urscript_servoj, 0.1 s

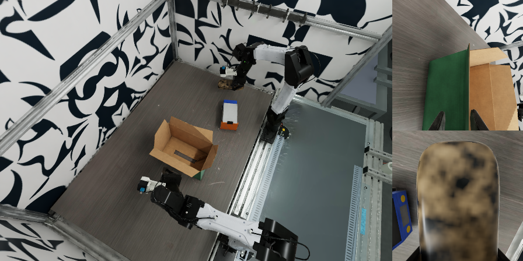R joints -29 91 65 -55 -9 -46, 280 -429 95, 21 7 -98, 30 -95 -1, 62. L joints 2 69 41 -7 37 -38, 345 216 181, 67 -58 -46, 0 -62 78, 29. Camera 127 384 944, 22 -45 -87, -90 -44 0
servoj([-0.5146, 1.5871, 1.1276, -0.9669, -0.1630, -0.8021]) # right
rq_move(83) # right
servoj([0.0308, 1.2074, 0.7093, -0.1176, 0.6538, -0.6638]) # left
rq_move(175) # left

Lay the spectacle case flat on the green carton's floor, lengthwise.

servoj([-0.4276, 1.5028, 1.2182, -1.0822, -0.1090, -0.6399]) # right
rq_move(124) # right
servoj([0.0868, 1.1779, 0.8033, -0.2063, 0.7067, -0.5943]) # left
rq_move(172) # left
